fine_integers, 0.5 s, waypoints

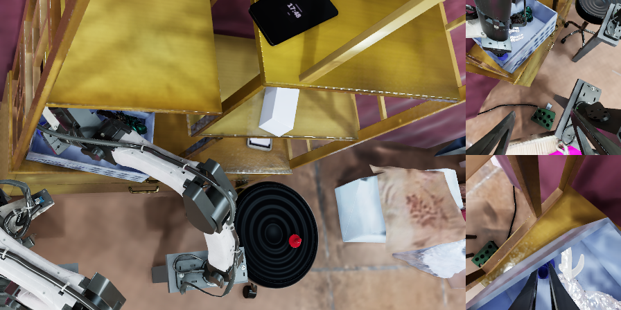R 374 175 37, 38 35 -86, 66 -75 -1, 14. L 142 255 172, 27 -53 -81, -88 -47 1, 79. Camera 4 344 1217, 22 -47 -85, -11 -88 46
37383,17481,3746,-26673,-10113,-7353,1366,14245,25489,17202,23226,-13942,7496,7913

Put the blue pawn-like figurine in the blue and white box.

37409,16840,3566,-26764,-10109,-7271,2590,14263,25490,17184,23221,-13945,7514,7932
